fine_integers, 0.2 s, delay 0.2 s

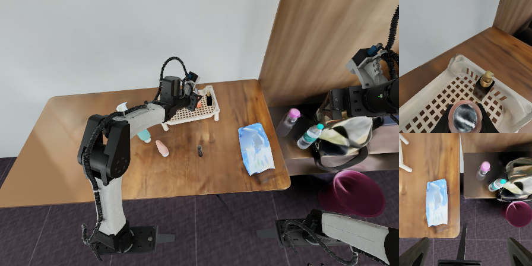R 272 -351 321, 48 1 -88, 0 -100 -1, 94. L 544 36 117, 66 -56 -51, -64 -76 1, 27. Camera 0 1 700, 51 5 -86, -4 -100 -8
27208,-35150,32145,-30352,58,-7736,9400,54417,3592,11721,23197,-8427,13150,2726

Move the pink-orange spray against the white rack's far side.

27208,-35149,32151,-30351,57,-7739,9400,54565,3555,11955,23098,-8407,13290,1718
